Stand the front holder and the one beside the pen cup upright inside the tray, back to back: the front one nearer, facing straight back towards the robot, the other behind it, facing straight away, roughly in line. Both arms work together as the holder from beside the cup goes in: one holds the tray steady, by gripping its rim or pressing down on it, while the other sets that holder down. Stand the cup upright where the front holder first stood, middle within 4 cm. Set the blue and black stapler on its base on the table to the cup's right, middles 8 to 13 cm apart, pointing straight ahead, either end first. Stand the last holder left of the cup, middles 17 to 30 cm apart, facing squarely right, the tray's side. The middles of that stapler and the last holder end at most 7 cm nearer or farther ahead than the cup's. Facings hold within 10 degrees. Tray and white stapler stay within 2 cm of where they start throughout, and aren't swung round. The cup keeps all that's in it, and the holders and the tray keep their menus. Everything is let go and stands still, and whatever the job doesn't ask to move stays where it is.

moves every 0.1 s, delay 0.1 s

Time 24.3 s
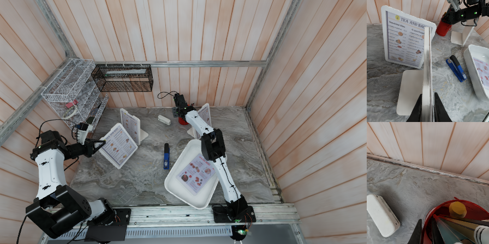C551 R490695434480568571596499528012 L402661349556552565582470452015

R495480497
R496480498503501502490
R496480498503501502490
R496481499503501502490
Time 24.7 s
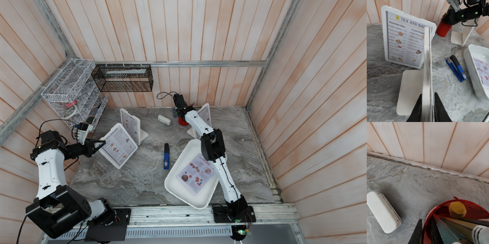C551 R490696432481569570596498528012 L402661349556552565582470452015

R496481502504501502490
R497481504505500503490
R498481506505500503490
R498481506505500503490
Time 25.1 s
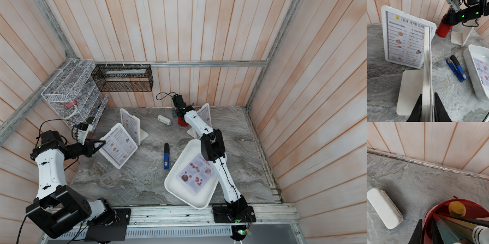C551 R489696431481570569596498528012 L402661349556552565582470452015

R498482506505500503490
R498482506505500503490
R498483506505500502490
R498483506505500502490
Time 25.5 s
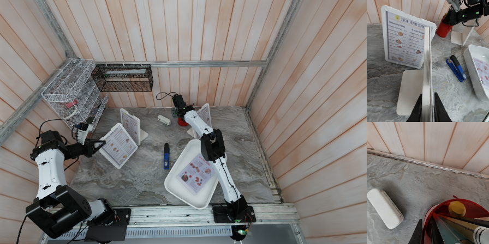C551 R489695431481570569596499527012 L402661349556552565582470452015

R498485506505500502490
R499487505504500501490
R500488505504500500490
R500489505504500500490
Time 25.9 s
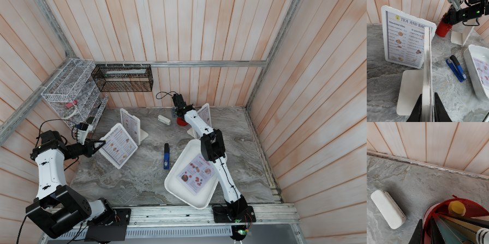C551 R488694431480569569596501528011 L402661349556552565582470452015

R500492504503500500490
R501496503
R501498502
R501498502
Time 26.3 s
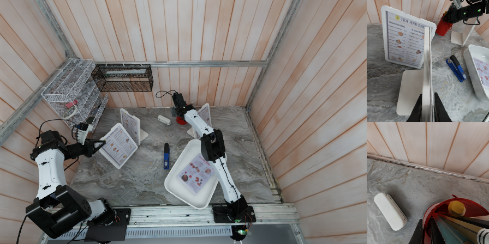C551 R488692432479568571596501528011 L402661349556552565582470452015

R501499502
R502499501
hold
hold
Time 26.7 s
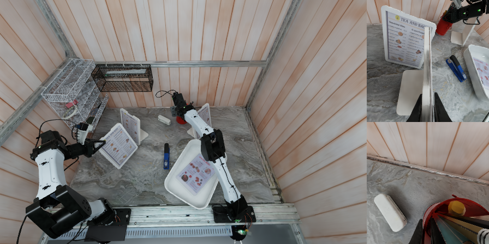C551 R488691433479567571596500528011 L402661349556552565582470452015

hold
hold
hold
R501502500
R501503500
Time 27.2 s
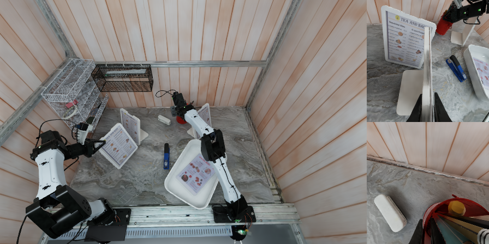C551 R488691433479566572596500528011 L402661349556552565582470452015

R501503500
R506496488496495493490
R512490476491491486490
R507473467491488488490
R500457462493487493490
R484456457495486498490
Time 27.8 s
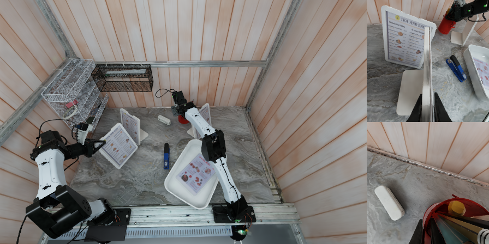C551 R490683428480571568593493535011 L402661349556552565582470452015

R470463453496486500490
R455480448496485500490
R448497445494485499490
R448513444493485498490
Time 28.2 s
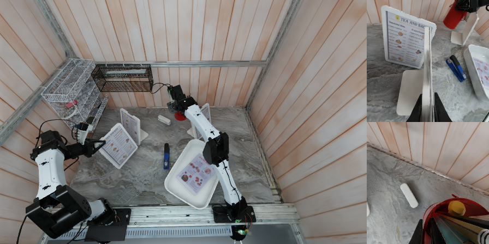C551 R480667415470568567588493546011 L402661349556552565582470452015

R452520446493487497490
R457521447494488497490
R458515449496489499490
R460508448498489500490
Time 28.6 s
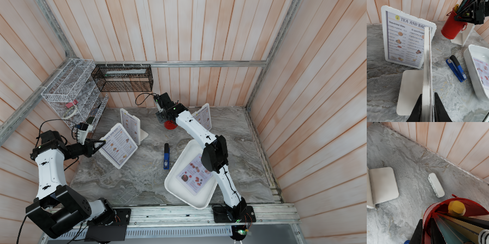C551 R465671397463572559580493559011 L402661349556552565582470452015

R461505448498489501490
R464504447499490501490
R465507447499490501490
R467513446499491501490
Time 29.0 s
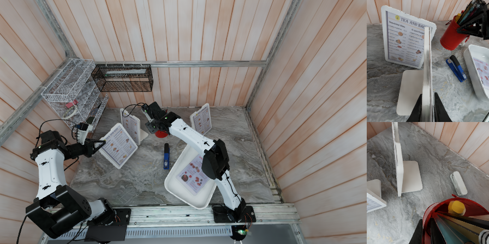C551 R453669379455571554572493569011 L402661349556552565582470452015

R468516446499491501490
R469523448499492502490
R470528450499493503490
R475540457498494502491
